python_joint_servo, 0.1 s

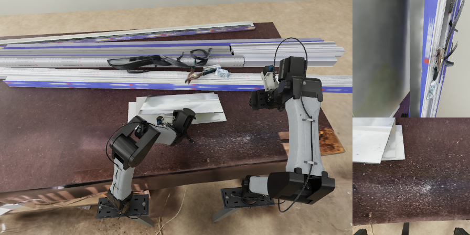R joints -13 75 91 -78 -6 -11, 281 -305 369, 48 0 -88, 0 -100 0, 76. L joints -44 115 56 24 -33 -115, 412 -14 137, 87 -9 -49, 49 1 87, 4. Camera -142 37 970, 53 -3 -84, -7 -100 -1
right.servo_j([-0.228, 1.305, 1.584, -1.358, -0.109, -0.195])
right.gripper.move(0.076)
left.servo_j([-0.772, 2.014, 0.984, 0.410, -0.573, -2.000])
left.gripper.move(0.004)

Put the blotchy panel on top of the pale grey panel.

left.servo_j([-0.772, 2.046, 1.017, 0.420, -0.718, -2.006])
left.gripper.move(0.000)
